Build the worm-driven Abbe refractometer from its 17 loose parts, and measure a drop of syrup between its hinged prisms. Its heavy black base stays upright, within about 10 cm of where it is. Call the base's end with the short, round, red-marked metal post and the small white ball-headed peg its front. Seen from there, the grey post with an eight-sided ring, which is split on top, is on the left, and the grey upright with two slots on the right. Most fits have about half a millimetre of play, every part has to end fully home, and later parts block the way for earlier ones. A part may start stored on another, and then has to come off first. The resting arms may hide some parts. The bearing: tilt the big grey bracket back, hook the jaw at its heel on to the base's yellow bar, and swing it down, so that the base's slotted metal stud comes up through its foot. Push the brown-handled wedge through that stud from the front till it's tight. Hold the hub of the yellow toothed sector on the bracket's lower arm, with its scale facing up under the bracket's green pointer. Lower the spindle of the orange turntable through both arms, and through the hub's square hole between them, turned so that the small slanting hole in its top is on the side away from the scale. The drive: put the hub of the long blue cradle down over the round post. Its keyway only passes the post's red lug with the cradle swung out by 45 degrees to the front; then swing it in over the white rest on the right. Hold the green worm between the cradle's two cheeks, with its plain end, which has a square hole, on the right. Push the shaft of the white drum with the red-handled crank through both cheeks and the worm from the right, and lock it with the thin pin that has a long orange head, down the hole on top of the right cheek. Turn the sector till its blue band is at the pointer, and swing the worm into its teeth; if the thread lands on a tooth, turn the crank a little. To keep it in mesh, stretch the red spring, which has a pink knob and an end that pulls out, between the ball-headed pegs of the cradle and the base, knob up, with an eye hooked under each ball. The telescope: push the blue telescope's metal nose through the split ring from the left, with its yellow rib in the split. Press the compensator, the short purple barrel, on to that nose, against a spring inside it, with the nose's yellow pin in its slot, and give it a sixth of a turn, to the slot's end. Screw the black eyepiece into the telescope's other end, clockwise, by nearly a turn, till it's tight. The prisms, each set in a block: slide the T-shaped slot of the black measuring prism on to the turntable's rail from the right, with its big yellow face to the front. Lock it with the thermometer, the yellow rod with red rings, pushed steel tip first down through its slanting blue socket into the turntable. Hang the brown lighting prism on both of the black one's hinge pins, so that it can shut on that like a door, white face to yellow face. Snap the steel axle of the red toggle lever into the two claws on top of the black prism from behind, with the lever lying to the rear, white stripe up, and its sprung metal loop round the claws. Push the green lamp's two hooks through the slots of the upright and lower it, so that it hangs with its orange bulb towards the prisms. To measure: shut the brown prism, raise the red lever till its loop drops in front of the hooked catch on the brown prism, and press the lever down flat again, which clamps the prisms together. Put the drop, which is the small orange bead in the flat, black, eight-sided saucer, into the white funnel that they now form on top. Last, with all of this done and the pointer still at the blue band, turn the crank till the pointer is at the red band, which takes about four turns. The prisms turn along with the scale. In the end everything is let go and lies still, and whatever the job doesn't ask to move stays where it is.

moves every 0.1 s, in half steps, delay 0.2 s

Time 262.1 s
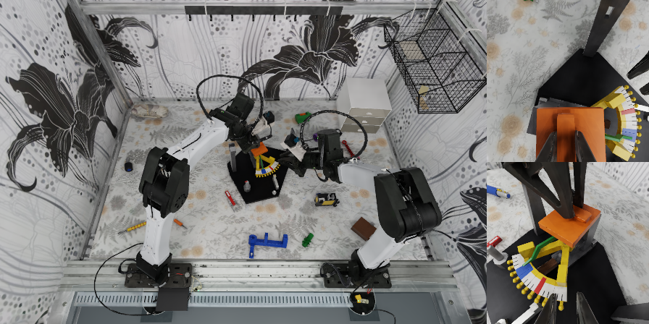C559 R531702375422551537544500590021 L510697388546585525546501411015

hold
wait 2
L500500500500500500514
L502500499500500500511
L502500499500500500509
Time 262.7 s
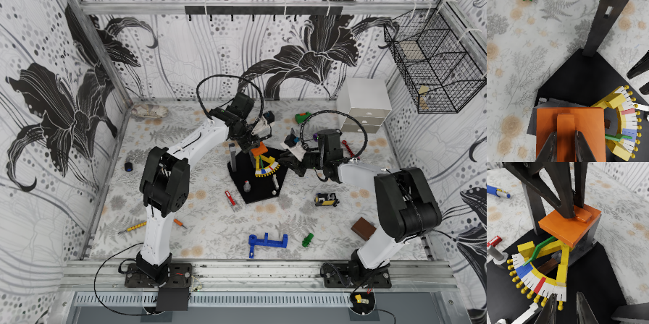C559 R531702375422551537544500590021 L510697388546586524545501411016

hold
L493482495
L482468492
L474454487
L470438482
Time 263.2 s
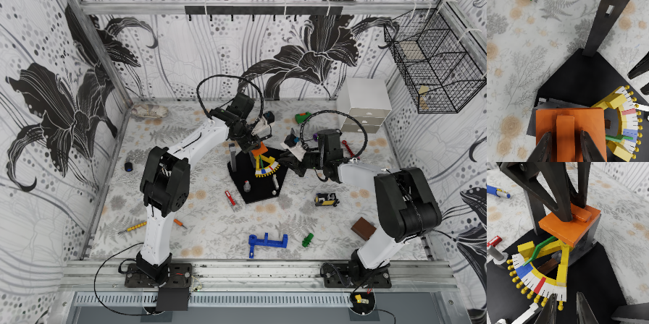C559 R531702375422551537544500590021 L510697388545586524545501411026

L479440482
L489440483
L499440489509502495500
L502440492510502493500
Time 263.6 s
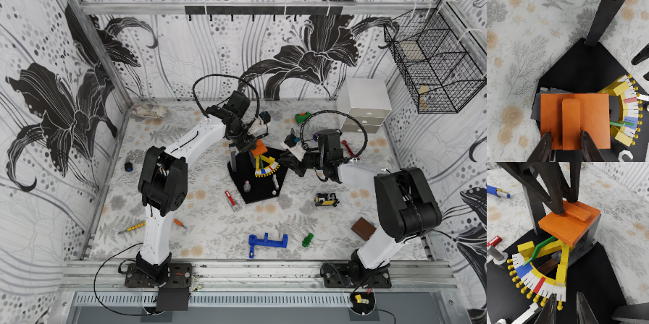C559 R531702375422551537544500590021 L506697387543588521546499411026

L503440494510502493500
L503440494511502492500
L503440494511502492500
L504440495511502492500
L503442494510502493500
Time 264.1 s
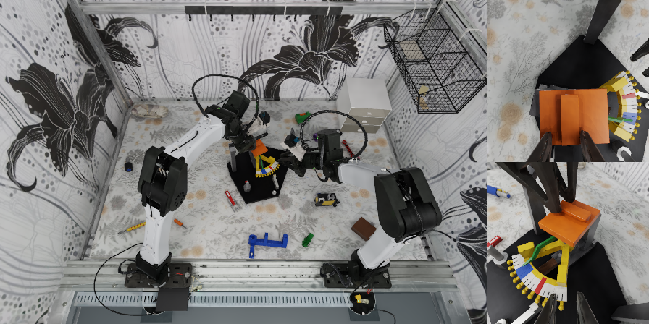C559 R531702375422551537544500590021 L506697386543588521546498411026

L503444494510502493500
L504444495510502493500
L504444495511502492500
L505442497511502492500
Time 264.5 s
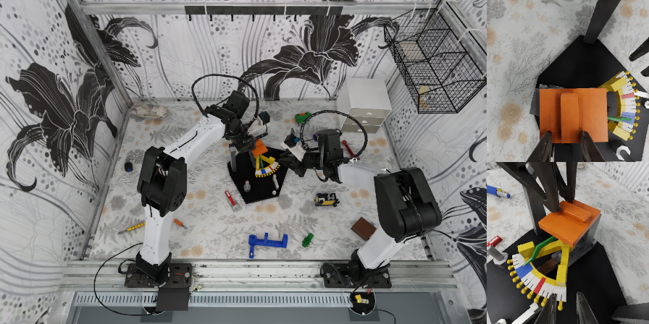C559 R531702375422551537544500590021 L506697386542588520546498411026

L505444497511502492500
L505444497511502492500
L505444497511502492500
L505444497511502492500
L505444497511502492500
L505448497510502493500
L505464497506502494500
L504486498
